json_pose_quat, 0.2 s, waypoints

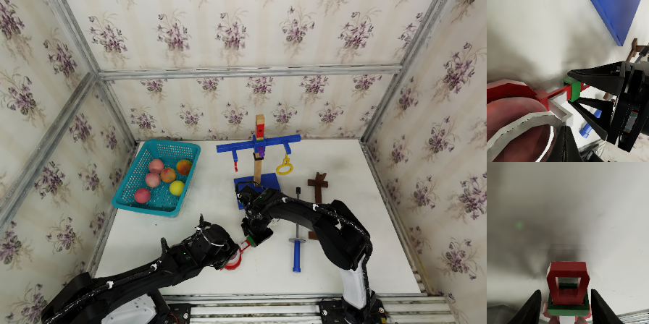R 238 3 28, -15 24 -96, -80 -60 -2, 47. L 192 59 80, 42 -55 -72, 43 -58 69, 0. Camera -113 27 923, 63 0 -78, -2 -100 -1
{"right": {"position": [0.238, 0.003, 0.028], "rotation": [0.074, -0.887, 0.439, 0.124], "gripper": 0.047}, "left": {"position": [0.192, 0.059, 0.080], "rotation": [0.355, 0.879, 0.294, 0.120], "gripper": 0.000}}

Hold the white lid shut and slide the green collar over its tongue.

{"right": {"position": [0.238, 0.001, 0.026], "rotation": [0.068, -0.887, 0.441, 0.119], "gripper": 0.048}, "left": {"position": [0.185, 0.070, 0.065], "rotation": [0.321, 0.892, 0.298, 0.110]}}
